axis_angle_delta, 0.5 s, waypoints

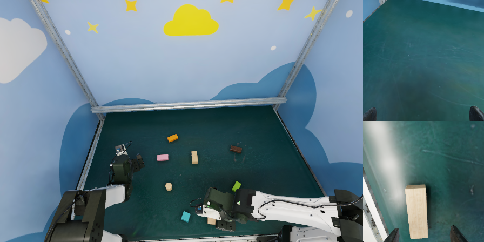R 105 -73 47, 5 15 -99, 98 -20 2, 57. L 381 329 75, 84 18 -51, 25 -97 8, 92. Camera -45 65 832, 65 -1 -76, -5 -100 -3

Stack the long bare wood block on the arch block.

right position: -0.5 0.4 0.4; rotation: 0.68 0.25 0.69 3.4; gripper: 5.6
left position: 0.0 0.0 0.0
